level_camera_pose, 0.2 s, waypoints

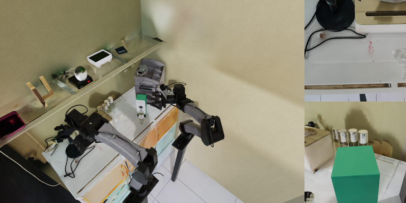R 4 776 746, -98 15 16, 17 5 98, 88. L -297 693 403, -33 89 32, 67 -2 74, 92. Camera 946, 0 73 68, 100 0 0
R501694436402515516517505598088 L426673351467589532567498574092

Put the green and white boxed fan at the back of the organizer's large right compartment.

R501692435401511513513501599088
